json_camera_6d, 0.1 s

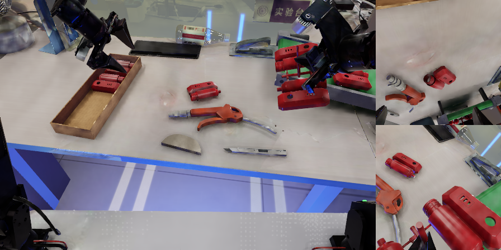R 227 -128 501, -38 -13 92, 70 -69 19, 4. L -163 -176 660, 56 45 70, 22 -89 39, 77. Camera 491, -2 -69 -73
{"right": {"position": [0.227, -0.128, 0.501], "rotation": [-0.604, -0.714, -0.353, 0.700, -0.688, 0.193], "gripper": 0.004}, "left": {"position": [-0.163, -0.176, 0.660], "rotation": [-0.799, 0.063, 0.598, 0.225, -0.891, 0.394], "gripper": 0.077}}

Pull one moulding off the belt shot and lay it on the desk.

{"right": {"position": [0.157, -0.130, 0.513], "rotation": [-0.518, -0.708, -0.481, 0.734, -0.656, 0.176], "gripper": 0.000}, "left": {"position": [-0.106, -0.171, 0.624], "rotation": [-0.814, 0.114, 0.569, 0.185, -0.879, 0.439], "gripper": 0.077}}
